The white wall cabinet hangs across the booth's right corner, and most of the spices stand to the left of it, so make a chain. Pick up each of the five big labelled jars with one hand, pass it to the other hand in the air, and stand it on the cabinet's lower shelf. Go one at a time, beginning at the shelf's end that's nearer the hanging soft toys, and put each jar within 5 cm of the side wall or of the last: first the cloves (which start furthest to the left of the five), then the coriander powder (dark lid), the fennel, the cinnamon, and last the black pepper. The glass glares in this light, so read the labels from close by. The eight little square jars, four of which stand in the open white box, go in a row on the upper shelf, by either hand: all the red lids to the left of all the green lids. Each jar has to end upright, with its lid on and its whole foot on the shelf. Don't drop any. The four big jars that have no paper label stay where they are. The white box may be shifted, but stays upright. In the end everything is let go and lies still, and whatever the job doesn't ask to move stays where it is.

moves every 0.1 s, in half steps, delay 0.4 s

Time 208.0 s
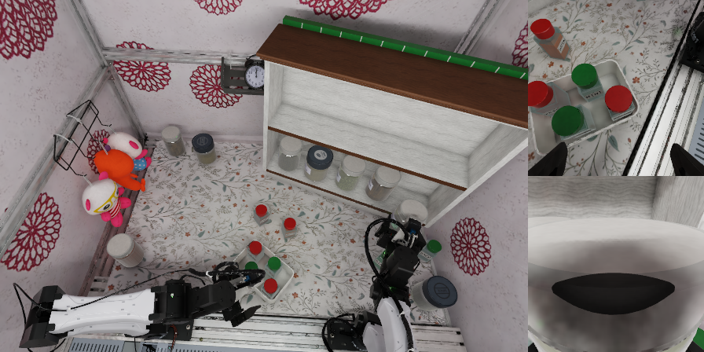C556 R611699344546511588589499454080 L495712295566568531542501409092

R510484499 L506508508500494498500
R510486499 L505508510500492498500
R510488501 L504506508500494498500
R508490502 L502502506
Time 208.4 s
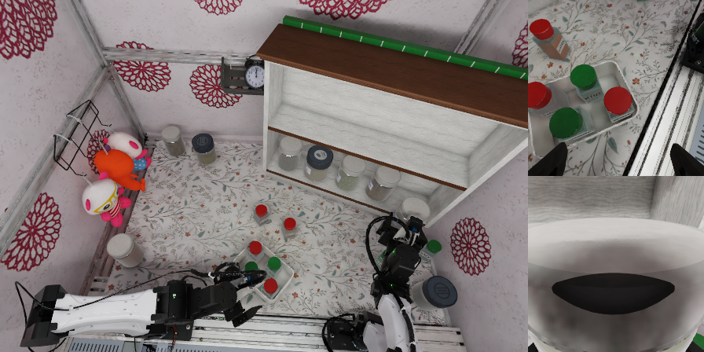C556 R612698345547510588588499453080 L496712295566568531542501409092

R506494500 L502500504
R504500498
hold
hold
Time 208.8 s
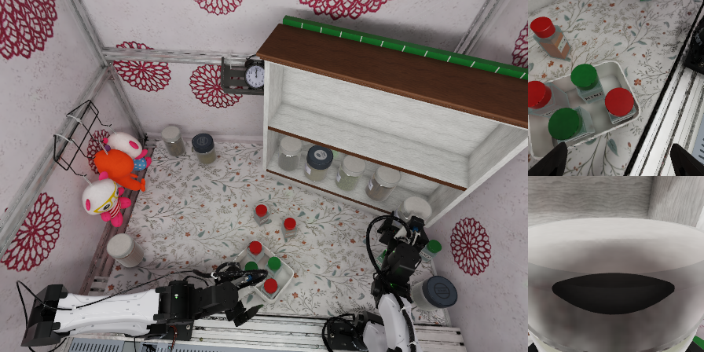C556 R613696345548508587588499452080 L496713296566568533544500410092

hold
hold
R505504518500496500490 L508510504500500500465
R512506533 L517518509498500500465
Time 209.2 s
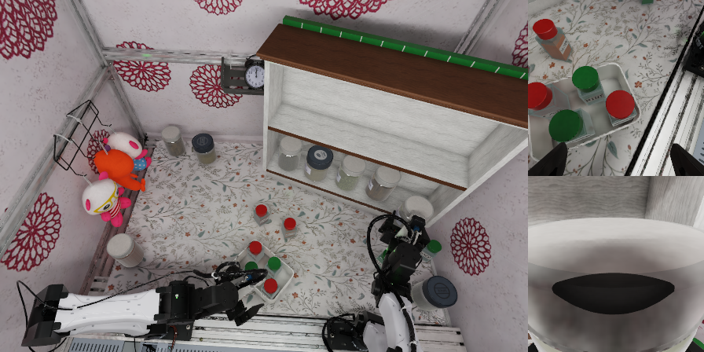C556 R613696345549508587587499451080 L496713296567567533545500411092

R523506557502494500490 L531530516498502500482
R528504573504494500490 L543532522
R526496569508492498490 L547526517500504494500
R524482567514492495490 L547520511502506492500
R521480561514494493490 L543510510501506490500
